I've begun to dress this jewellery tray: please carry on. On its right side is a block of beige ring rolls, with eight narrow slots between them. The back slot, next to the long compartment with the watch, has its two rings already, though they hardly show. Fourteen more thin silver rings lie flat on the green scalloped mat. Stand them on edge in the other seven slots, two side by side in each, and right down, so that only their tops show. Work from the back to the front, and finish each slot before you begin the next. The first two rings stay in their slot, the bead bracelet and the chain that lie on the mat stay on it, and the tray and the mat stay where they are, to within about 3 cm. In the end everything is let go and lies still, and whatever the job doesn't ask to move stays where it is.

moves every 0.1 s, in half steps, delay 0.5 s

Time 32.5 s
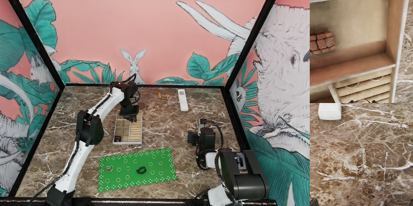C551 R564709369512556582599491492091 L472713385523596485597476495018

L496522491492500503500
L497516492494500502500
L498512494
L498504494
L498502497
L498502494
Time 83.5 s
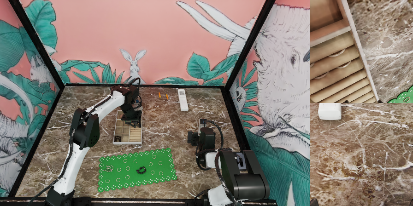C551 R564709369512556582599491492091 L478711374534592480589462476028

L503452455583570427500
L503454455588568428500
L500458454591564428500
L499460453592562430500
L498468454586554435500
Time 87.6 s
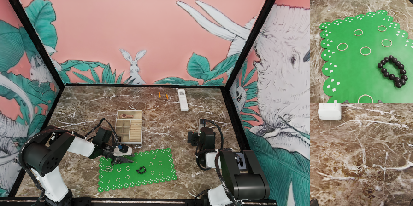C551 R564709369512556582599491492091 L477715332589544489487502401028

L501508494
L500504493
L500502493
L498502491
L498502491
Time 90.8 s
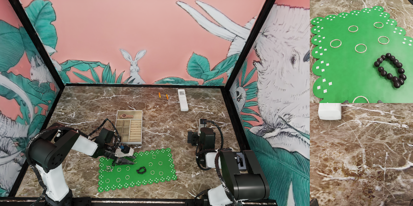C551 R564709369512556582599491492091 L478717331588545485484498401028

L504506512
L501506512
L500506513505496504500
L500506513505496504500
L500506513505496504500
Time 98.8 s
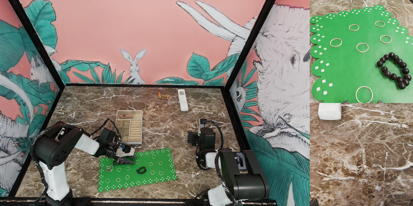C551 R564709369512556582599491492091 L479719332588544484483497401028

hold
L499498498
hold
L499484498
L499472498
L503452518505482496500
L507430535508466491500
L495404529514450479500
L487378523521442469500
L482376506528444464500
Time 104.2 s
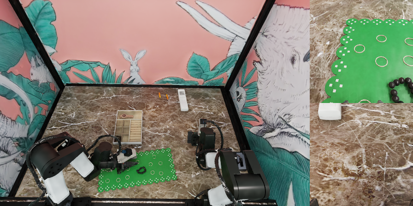C551 R564709369512556582599491492091 L481716331587544523526500403029

L500504497
L500504497
L500504497
L500504497
L500504497
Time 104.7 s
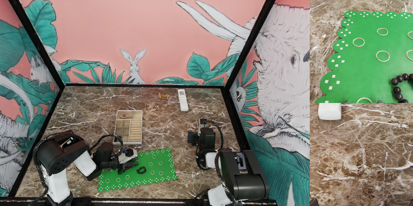C551 R564709369512556582599491492091 L481719331586546522526498403029

L499504496
L499504496
L499504496
L499504496
L499502496
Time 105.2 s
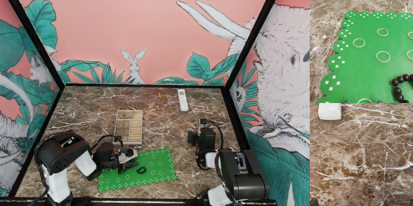C551 R564709369512556582599491492091 L481719332586545522525499403029

L498502497
L498502497
L498504497
L499502498497500502484
L500502500497500502484
L500502500497500502492
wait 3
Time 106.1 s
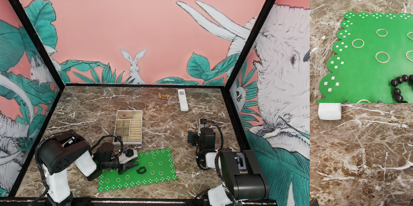C551 R564709369512556582599491492091 L482719331587545522525499403025

L500488500497498502506
L500474500
L498464504500496500500
L500458513503494498500
L500460523500490497500
L497462532496486498500
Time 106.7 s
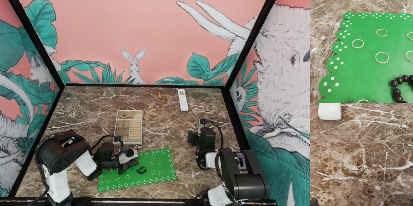C551 R564709369512556582599491492091 L482719331587545521525498403018

L498460547490480500500
L498458557484474502500
L490468563476470508500
L485480559467466513500
L478492554459464519500
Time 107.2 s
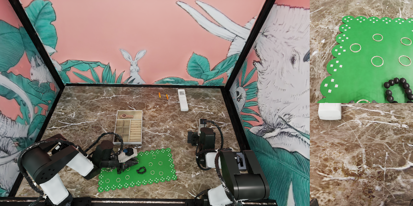C551 R564709369512556582599491492091 L481715330586547520525496403018

L475496549454464522500
L471498547454462525500
L468496544452462526500
L466498538451462528500
L465502537449462529500
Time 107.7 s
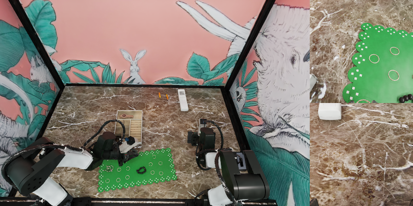C551 R564709369512556582599491492091 L481709339581554523537485408018

L466506538450464530500
L466512538450464533500
L468508537451464532500
L468504537454466532500
L468504537454466532500
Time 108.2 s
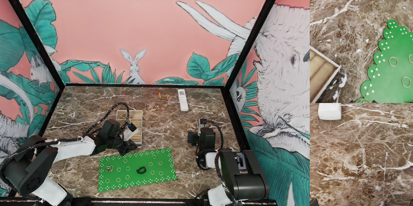C551 R564709369512556582599491492091 L478707347568570520556467424018

L467504535454466532500
L465506534455466534500
L464506532455466534500
L466508531457468536500
L465508529455468537500
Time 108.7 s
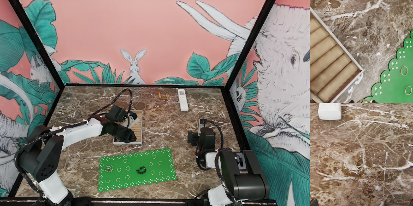C551 R564709369512556582599491492091 L476705355553584510574460446018

L465510529458468537500
L463512528459468536500
L465514529465470534500
L466516531469472531500
L472520529477478525500
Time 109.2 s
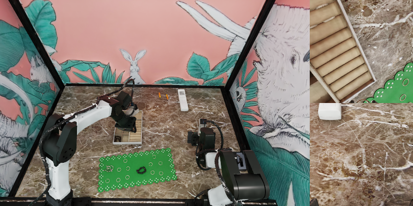C551 R564709369512556582599491492091 L474703365539592497588462470018

L475524527481480522500
L476528518486486518500
L479528519491488514500
L480530513491490512500
L481530512493492510500
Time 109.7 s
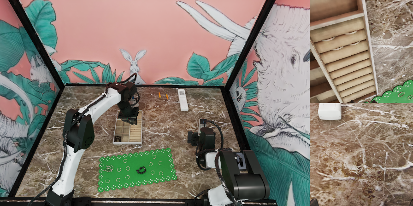C551 R564709369512556582599491492091 L474703376527595487595471489018

L479534506493494510500
L480540500491494512500
L478540497491494512500
L478540497491496512500
L479538496490496510500
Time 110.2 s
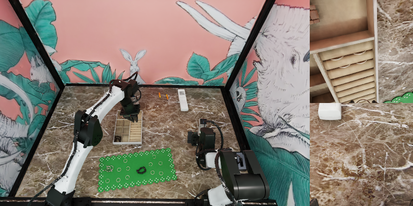C551 R564709369512556582599491492091 L474706381524596484597475495018

L479536499490496510500
L479530499493496510500
L480520500494496509500
L482512499496496508500
L482512499496496508500
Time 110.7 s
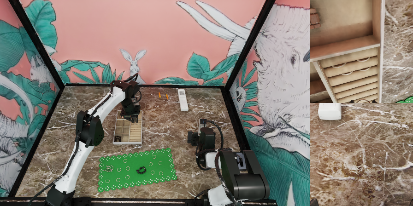C551 R564709369512556582599491492091 L474709381523596483597476496018

L480512500496496508500
L483512501498496507500
L487510500496496505500
L494508499
L498506497
hold
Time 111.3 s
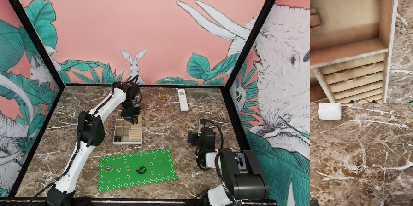C551 R564709369512556582599491492091 L474711381521596481597478497018

L503496500
L503494500
L503494500
L503496500
L503496500
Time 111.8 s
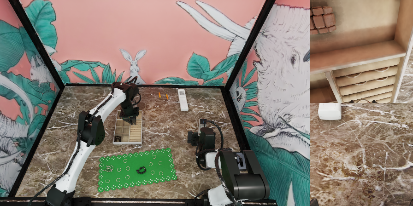C551 R564709369512556582599491492091 L471713381519596479598481499018

L503496500
L503496500
L503496500
L503496500
L502504499
L502510499498500501500
L500514497
L502510499
L500512500
L499510498
L500506500
L499506498
L500506497
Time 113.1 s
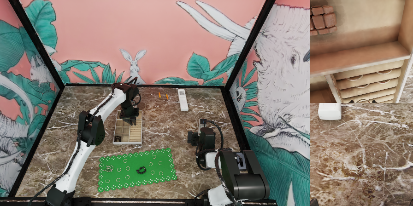C551 R564709369512556582599491492091 L471714381519596479598481499018

L500506497
hold
hold
hold
L499500498498500501500
